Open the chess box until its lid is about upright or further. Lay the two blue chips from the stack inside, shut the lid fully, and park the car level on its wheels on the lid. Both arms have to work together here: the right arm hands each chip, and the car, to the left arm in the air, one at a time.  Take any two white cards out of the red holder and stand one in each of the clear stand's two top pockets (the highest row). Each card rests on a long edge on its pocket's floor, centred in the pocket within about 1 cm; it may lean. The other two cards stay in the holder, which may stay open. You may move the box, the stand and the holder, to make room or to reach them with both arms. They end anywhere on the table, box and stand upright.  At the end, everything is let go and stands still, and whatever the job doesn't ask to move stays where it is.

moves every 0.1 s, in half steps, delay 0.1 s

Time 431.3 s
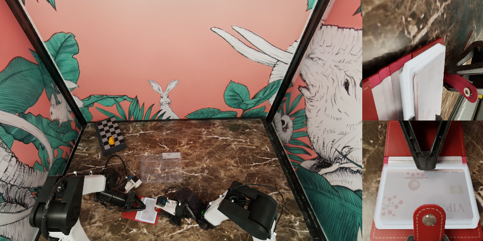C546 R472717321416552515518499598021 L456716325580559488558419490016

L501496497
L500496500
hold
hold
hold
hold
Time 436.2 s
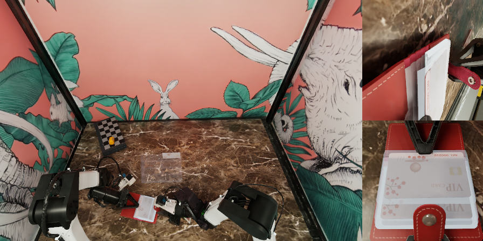C546 R470715322415549517518499598021 L447714327581558488557418491000

R511514494498500494490 L449470500
R512516493497500493490 L458470497
R511516494498500494490 L466468496
R509512495 L471468496
L480464497497502493500
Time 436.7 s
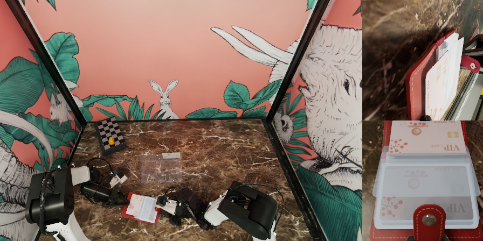C546 R472718321416552516518499598021 L438712329578561489560421490000

L488464492495504491500
R499498503 L491466488495504491500
L491466488495502491500
L491466488495502491500
L496468489495502491500
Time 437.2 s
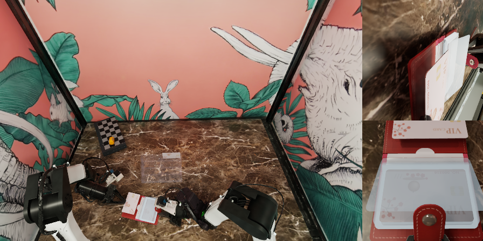C546 R472717321416552516518499598021 L434711330578561489560421489000

L500470489495502491500
L505472490495502491500
L505472490495500491500
L503472492496500491500
L505474492496500491500
